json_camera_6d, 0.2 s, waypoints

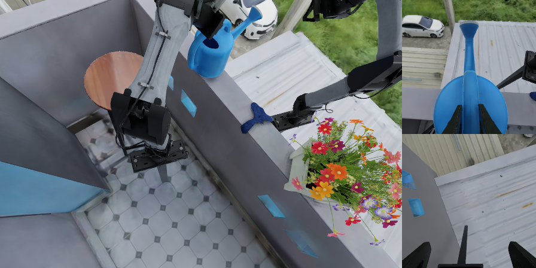R 420 -428 730, -26 -12 96, 95 -23 23, 92. L 48 -329 595, 50 -24 83, 65 74 -18, 21. Camera 777, 14 -34 -93
{"right": {"position": [0.420, -0.428, 0.730], "rotation": [-0.198, -0.965, -0.173, 0.945, -0.235, 0.226], "gripper": 0.092}, "left": {"position": [0.048, -0.329, 0.595], "rotation": [0.570, -0.634, -0.523, 0.654, 0.735, -0.178], "gripper": 0.021}}

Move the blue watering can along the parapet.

{"right": {"position": [0.420, -0.428, 0.730], "rotation": [-0.198, -0.965, -0.173, 0.945, -0.235, 0.226], "gripper": 0.092}, "left": {"position": [0.025, -0.362, 0.607], "rotation": [0.534, -0.679, -0.505, 0.722, 0.677, -0.146], "gripper": 0.009}}
